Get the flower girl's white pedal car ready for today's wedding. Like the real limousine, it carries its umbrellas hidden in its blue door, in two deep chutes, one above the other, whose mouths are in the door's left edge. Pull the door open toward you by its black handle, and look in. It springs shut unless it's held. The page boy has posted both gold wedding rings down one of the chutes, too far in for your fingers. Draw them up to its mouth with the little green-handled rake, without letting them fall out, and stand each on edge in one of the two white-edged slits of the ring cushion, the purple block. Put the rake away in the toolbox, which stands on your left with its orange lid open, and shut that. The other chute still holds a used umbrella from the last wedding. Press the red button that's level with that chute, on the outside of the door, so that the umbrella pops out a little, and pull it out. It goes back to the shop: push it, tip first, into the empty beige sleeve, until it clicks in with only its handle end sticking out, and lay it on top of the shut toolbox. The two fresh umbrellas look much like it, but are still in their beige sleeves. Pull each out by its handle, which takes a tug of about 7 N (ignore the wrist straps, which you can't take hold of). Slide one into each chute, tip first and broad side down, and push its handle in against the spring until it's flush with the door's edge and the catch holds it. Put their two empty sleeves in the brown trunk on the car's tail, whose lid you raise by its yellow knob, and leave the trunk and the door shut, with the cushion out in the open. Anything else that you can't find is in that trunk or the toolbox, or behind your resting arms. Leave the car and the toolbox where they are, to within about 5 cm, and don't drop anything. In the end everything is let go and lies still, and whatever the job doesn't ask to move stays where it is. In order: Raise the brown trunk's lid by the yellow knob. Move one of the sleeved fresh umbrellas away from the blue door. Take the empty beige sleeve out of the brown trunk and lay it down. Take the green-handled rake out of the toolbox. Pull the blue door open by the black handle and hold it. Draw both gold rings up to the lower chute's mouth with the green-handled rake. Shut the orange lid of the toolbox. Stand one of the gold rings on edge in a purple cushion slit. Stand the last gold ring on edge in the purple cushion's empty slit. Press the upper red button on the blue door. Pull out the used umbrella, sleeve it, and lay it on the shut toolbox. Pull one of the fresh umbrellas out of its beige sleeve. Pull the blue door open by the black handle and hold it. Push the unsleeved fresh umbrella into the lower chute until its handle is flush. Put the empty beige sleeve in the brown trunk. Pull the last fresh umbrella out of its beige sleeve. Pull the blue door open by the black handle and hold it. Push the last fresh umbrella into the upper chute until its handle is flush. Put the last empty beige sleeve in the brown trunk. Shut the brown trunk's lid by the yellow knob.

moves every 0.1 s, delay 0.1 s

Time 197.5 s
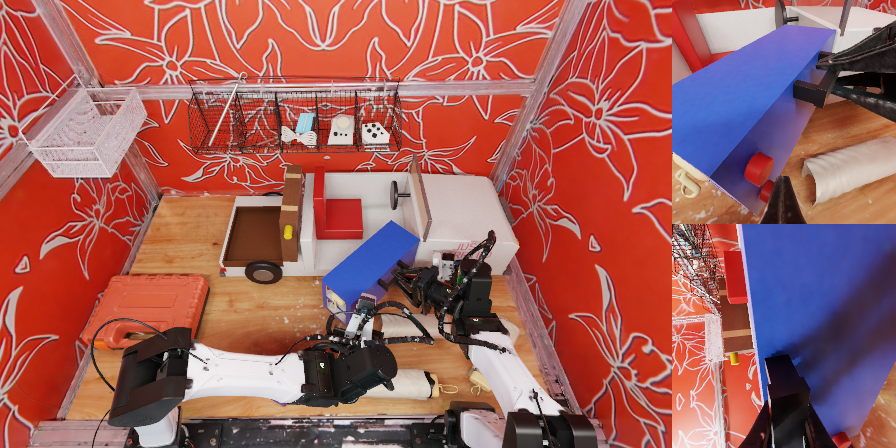C550 R535673356426528562520596480022 L517679334523536590596505473000

L475481518506491499500
L471482520507489500500
L471483519506489500500
L472484518506489501500
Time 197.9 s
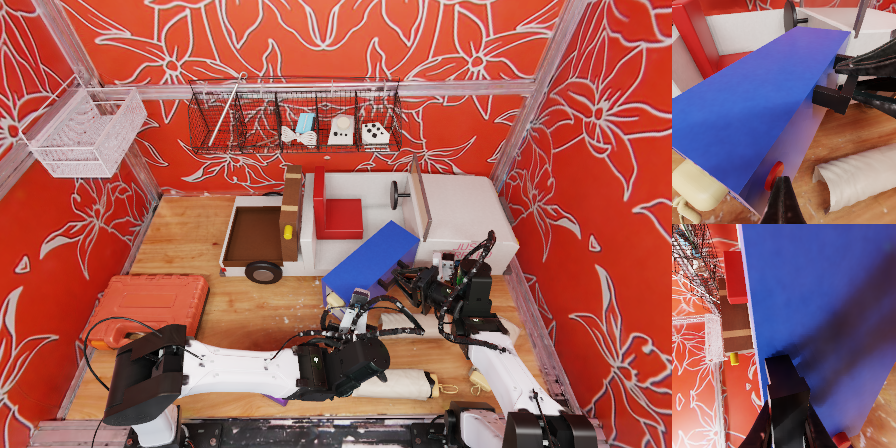C550 R535673356426528562520596480022 L514679337522535591596506474000

L486485510503493499500
L499486501501497496500
L502487500500498496500
L509490494500500495500
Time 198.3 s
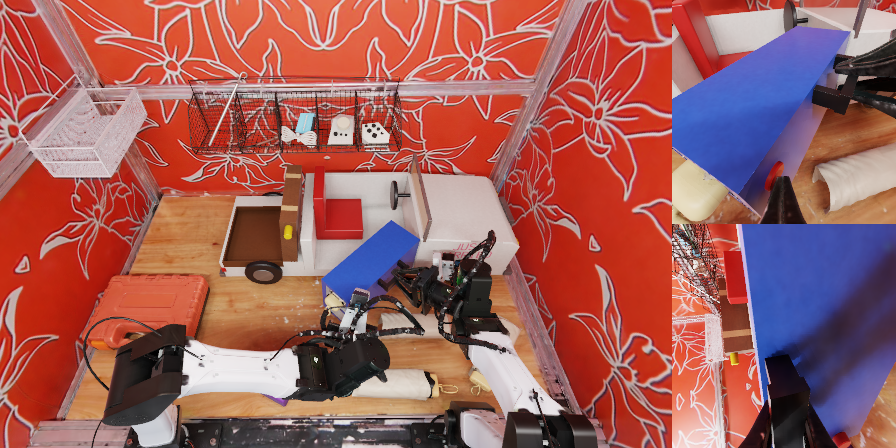C550 R535673356426528562520596480022 L515679336523536591596505474000

L515495489499502495500
L500495482500501497500
L485494477500501499500
L471492470501501501500
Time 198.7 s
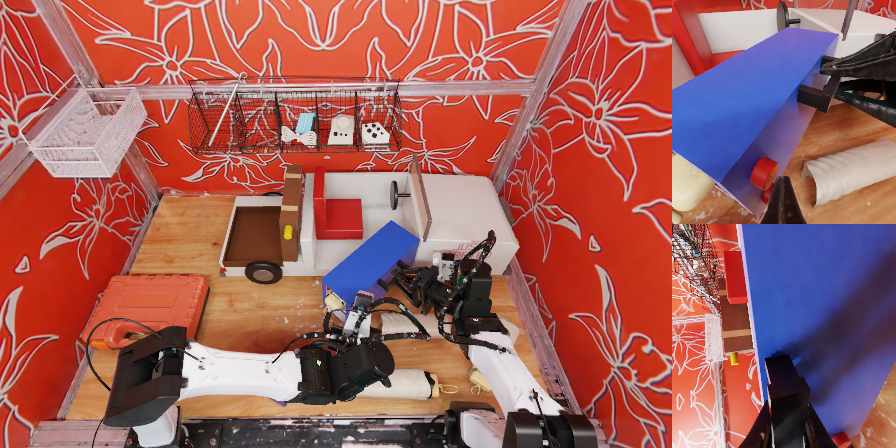C550 R535673356426528562520596480022 L516679332525537589596504471000

L472488478
L479475490501507498540
L486468499499514498540
L486468503498522498540
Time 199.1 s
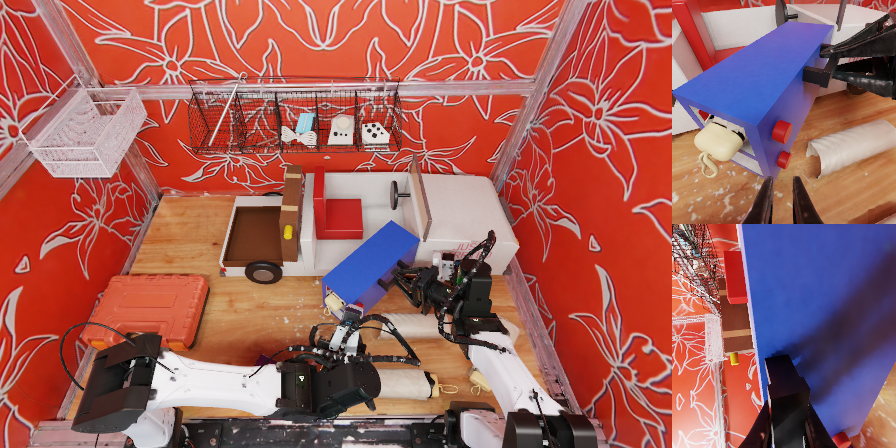C550 R535673356426528562520596480022 L510677326529538588594506467027

L489466508497526496517
L490477509498530496510
L492487508499533496500
L493502505499528499500
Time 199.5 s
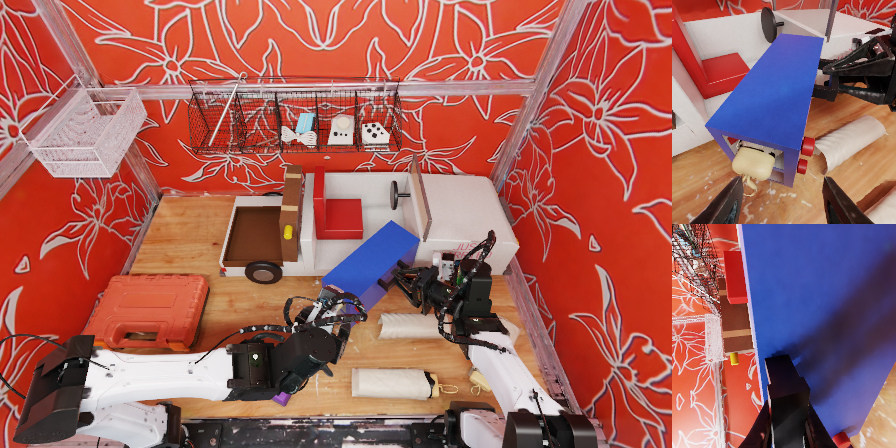C550 R535673356426528562520596480022 L502670331545541579586502449056

L496509502499521500500
L500510499500516500500
L502503498501511498500
L500499501501508497500
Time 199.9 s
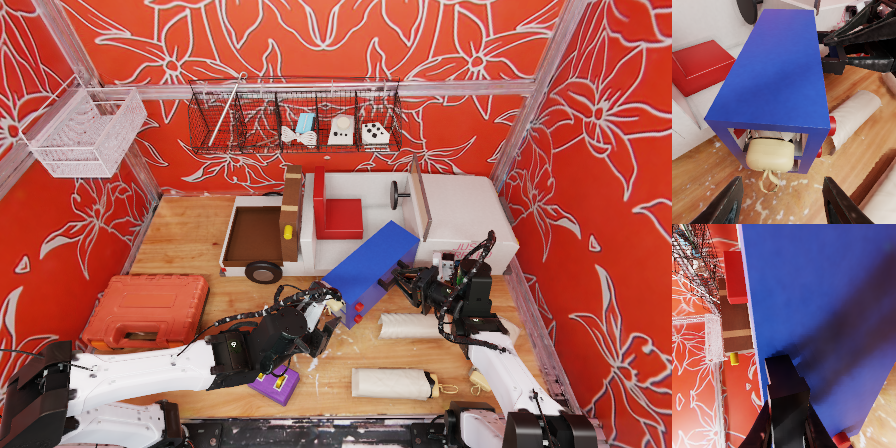C550 R535673356426528562520596480022 L498676333555548568577503436056

L499495502502506496500
L497496503502505496500
L497496502502504496500
L499494502502504495500
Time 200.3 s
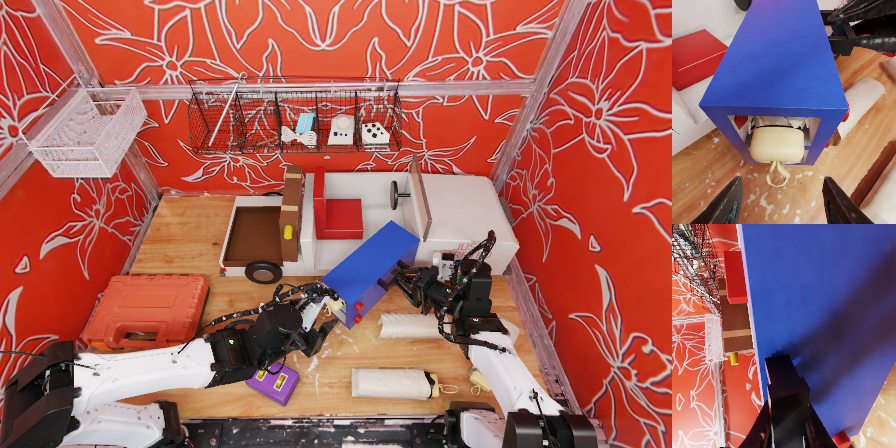C550 R535673356426528562520596480022 L496680334557550565574503433056

L499492503502504495500
L499492503502503495500
L499492503503503496500
L500491501503503495500
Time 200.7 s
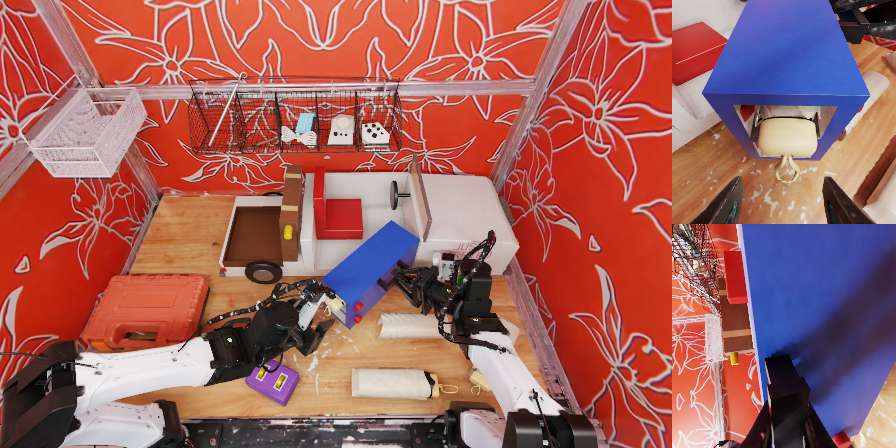C550 R535673356426528562520596480022 L494682335557552564573503432056

L501490501503503495500
L502488500503502495500
L503486500503502495500
L503486500504502495500
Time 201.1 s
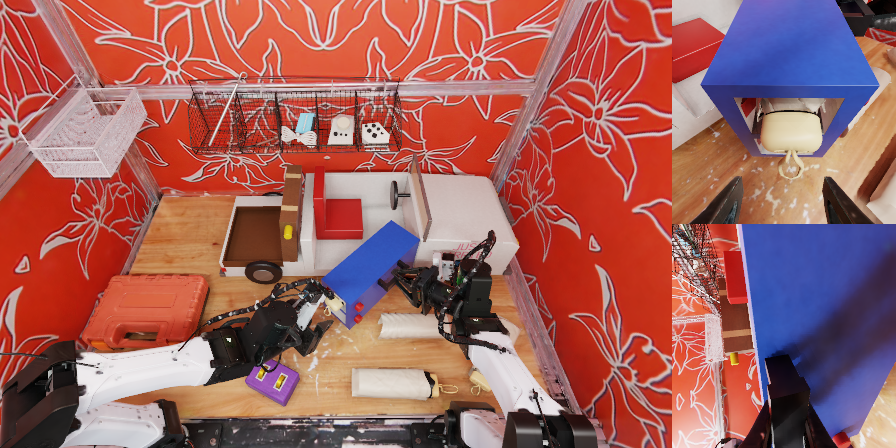C550 R535673356426528562520596480022 L494684335557553563573503431056

L503486500504502495500
L503486500503502494500
L503486500503502494500
L503486501503502494500
L502486501503501494500
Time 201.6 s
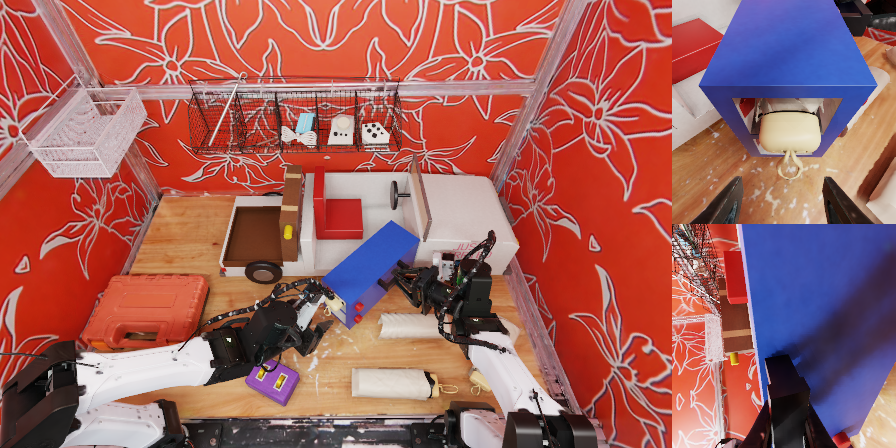C550 R535673356426528562520596480022 L494683335558552563572503431056

L502486501503501495500
L502486501503501495500
L502486501504501495500
L502486501504501495500
L502486501503501495500
L502486501503501495500
L502486501503501495500
L502486501503501495500
L512477507505502492500
L522469513507502489500
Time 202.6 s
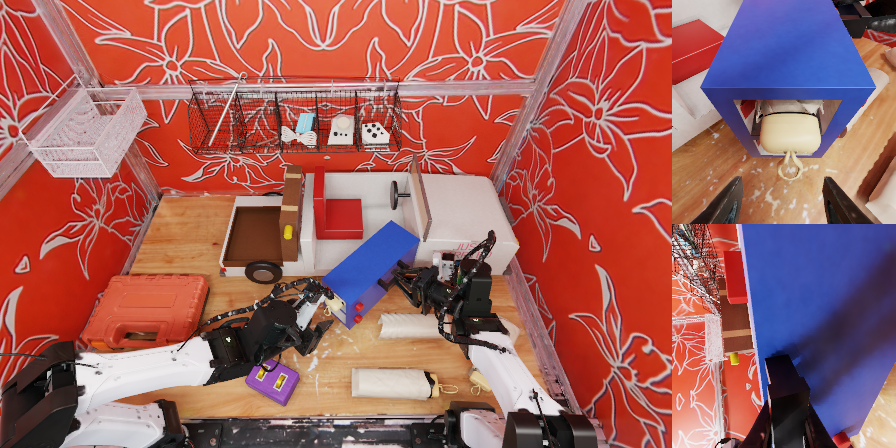C550 R535673356426528562520596480022 L494682336559551563572503431056

L526473518506502491500
L526479519505501493500
L521487516503501495500
L514492510502501497500
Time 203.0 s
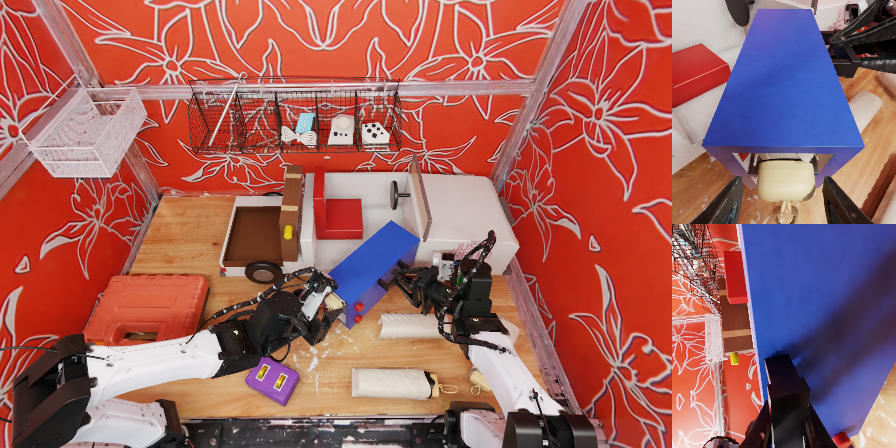C550 R535673356426528562520596480022 L499678340561545565572501431056

L510492506502501497500
L508491504502501497500
L506494503501501498500
L505497503501501499500
L504500502500500500500
L503503502500500501500
L502506501499500502500
L501507500498500502500
L501507500
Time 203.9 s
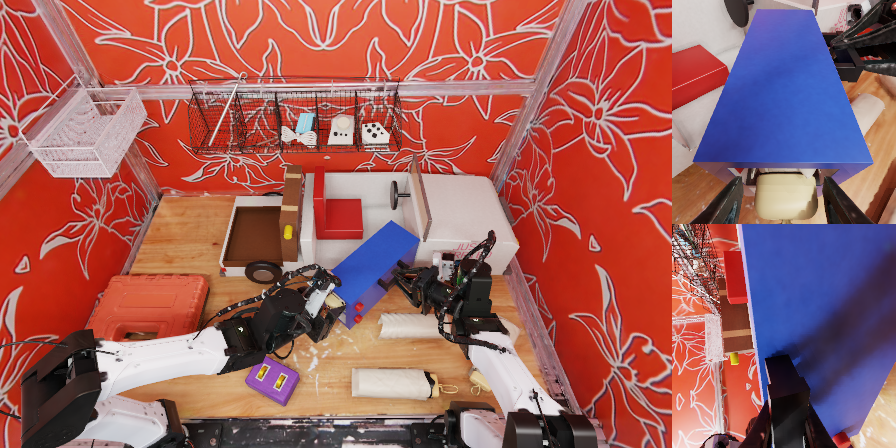C550 R535673356426528562520596480022 L500678341561546564572501431056

L502506500
L502506500
L502505500
L502505500
L502504500
L502504500
L502504500
L502504500
L502504501
L502503500
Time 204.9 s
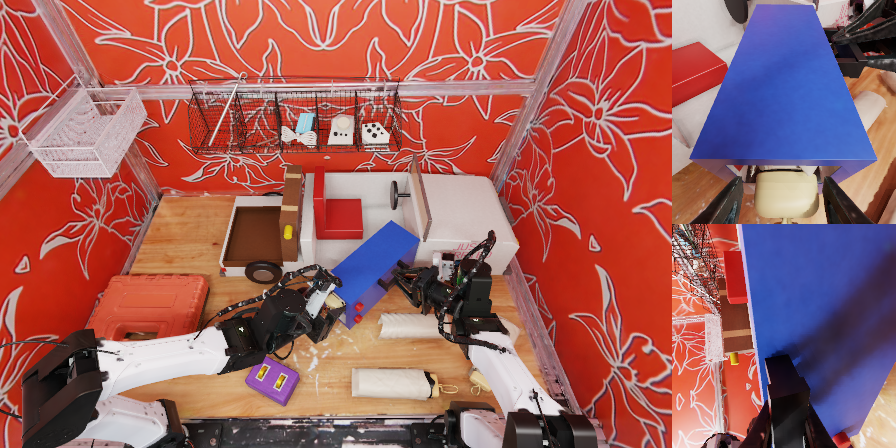C550 R535673356426528562520596480022 L500679341561547564572502431056

L502501500
L502499500
L502499501
L502498501
L502498501
L502498500
L502498500
L502498501
L502498501
L502498500
L502498501500500500460
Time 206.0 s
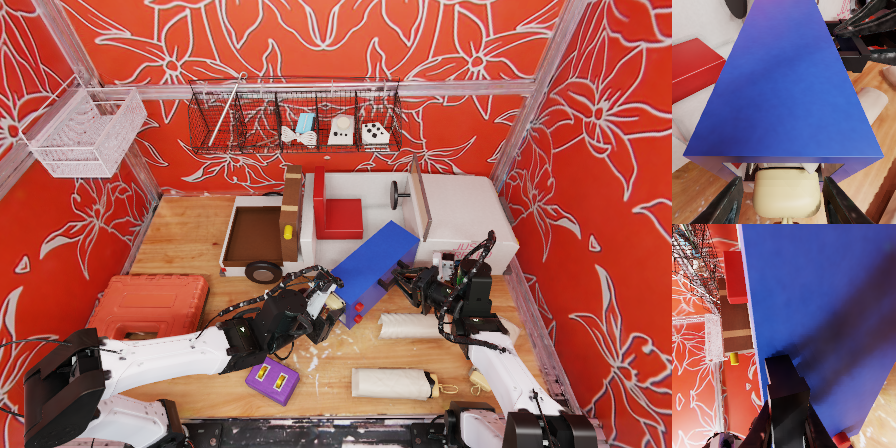C550 R535673356426528562520596480022 L500680341560548564572502431056

L502498501500500500460
L501498502501499500462
L501498502501499500467
L501498502501499500467
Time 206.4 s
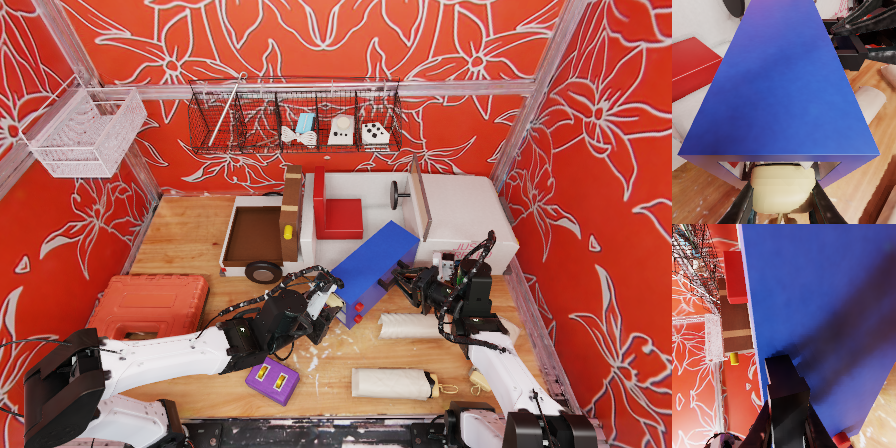C550 R535673356426528562520596480022 L500681341561548563571502430034

L501497502500499500467
L496489497502499497490
L490481491504498494490
L483482485503498495490
L477484482503497495490
L476486482502496496490
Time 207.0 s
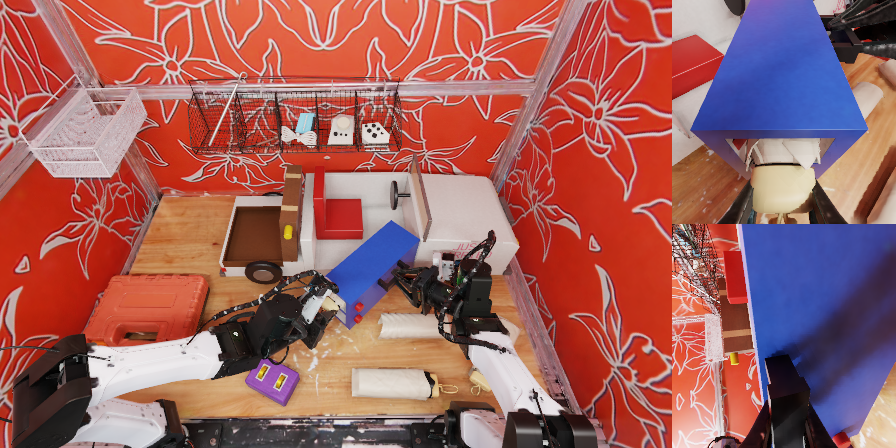C550 R535673356426528562520596480022 L497680337561549563571502430034

L475488483502496496490
L471490480502495497490
L467491477502495498490
L470492481502494498490
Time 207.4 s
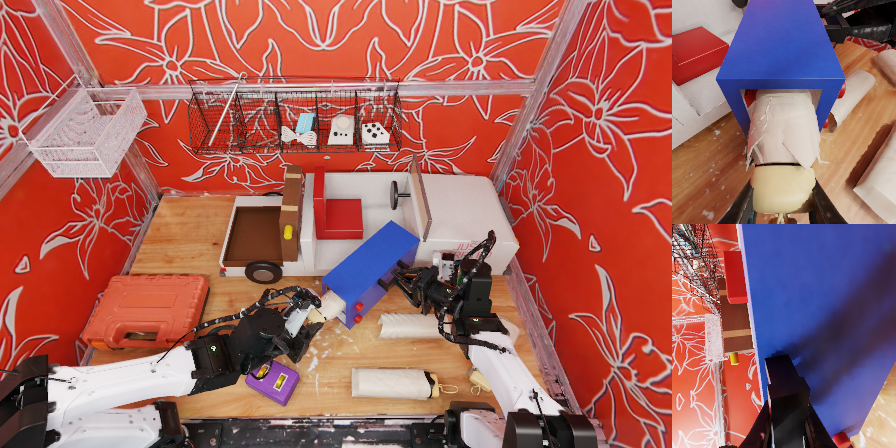C550 R535673356426528562520596480022 L488680328560550563571502430034

L468493481502494498490
L467495481502493498490
L469495484502493498490
L466496484502492499490
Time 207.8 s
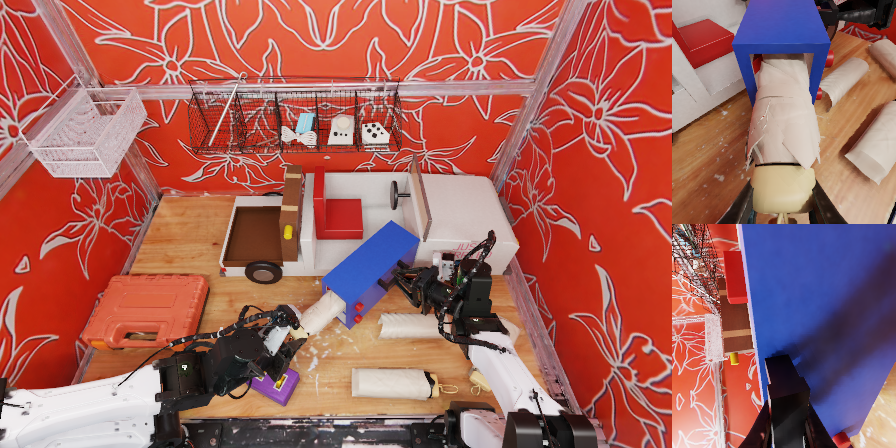C550 R535673356426528562520596480022 L480680320560550563571503430034

L464496484502491499490
L466497487502491499490
L468495483503493497490
L469494479503494496490
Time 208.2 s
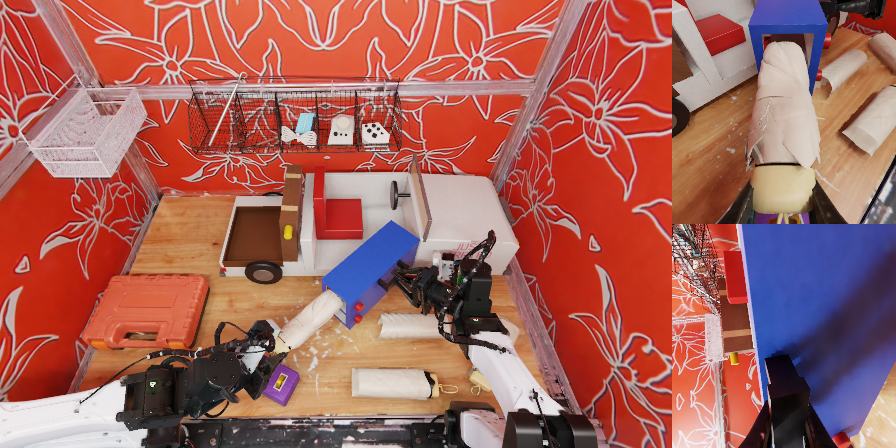C550 R535673356426528562520596480022 L472679314558550564573504431034

L475494484503495496490
L482495496502494497490
L488497508502491498490
R502499504501506501490 L493497509502493498490
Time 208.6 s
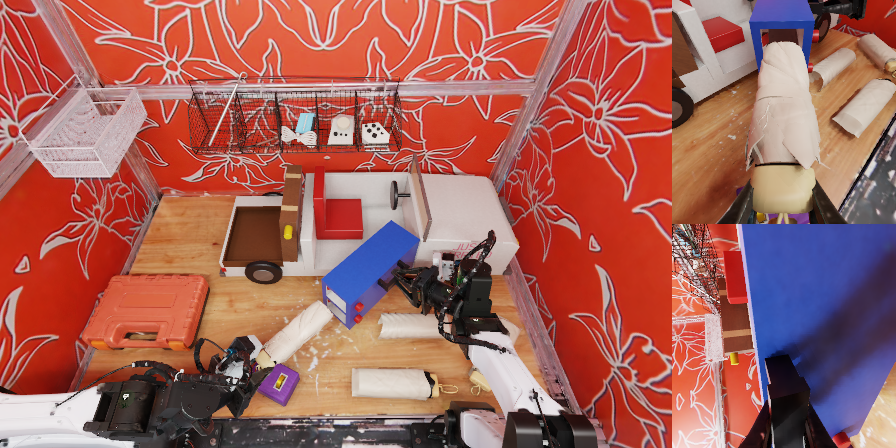C550 R535673356426528561520596480022 L466678307559548564572504431034

R504498508501513501490 L497494507502494496490
R506497512502518502490 L498492506502495495490
R509497515502523502490 L498492506502495495490
R508496518502527502490 L499492506502496495490
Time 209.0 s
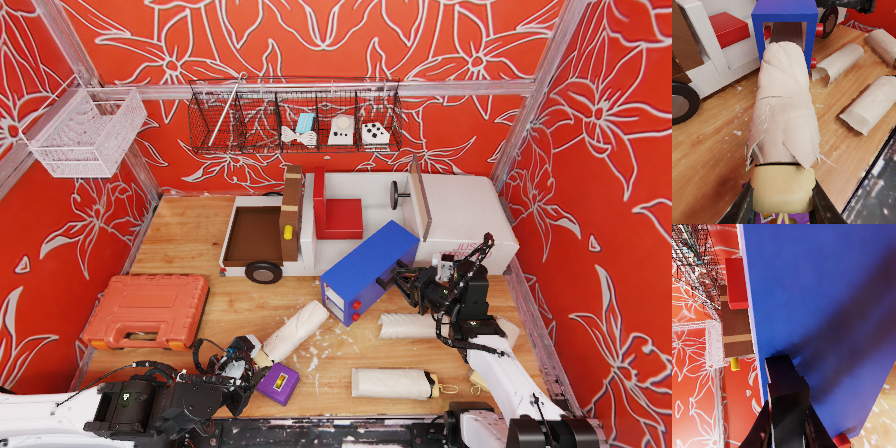C550 R534673356430528566519596479022 L465679307558549565573504432034

R508495520503530503490 L499492506502496495490
R506495523503533503490 L499492505502496495490
R506495524503534503490 L499492505502496495490
R506490526504535504490 L511487505503502492490
